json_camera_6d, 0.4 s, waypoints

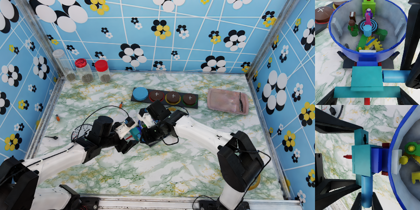R -61 153 841, -58 46 67, 71 -12 69, 13. L -117 137 868, 62 -2 78, 58 68 -45, 79. Camera 884, 1 -56 -83
{"right": {"position": [-0.061, 0.153, 0.841], "rotation": [-0.396, -0.882, 0.257, 0.712, -0.118, 0.692], "gripper": 0.013}, "left": {"position": [-0.117, 0.137, 0.868], "rotation": [0.524, -0.734, -0.432, 0.582, 0.679, -0.447], "gripper": 0.079}}

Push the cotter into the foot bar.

{"right": {"position": [-0.064, 0.148, 0.844], "rotation": [-0.388, -0.888, 0.247, 0.712, -0.119, 0.692], "gripper": 0.000}, "left": {"position": [-0.117, 0.137, 0.868], "rotation": [0.524, -0.734, -0.432, 0.583, 0.679, -0.447], "gripper": 0.038}}
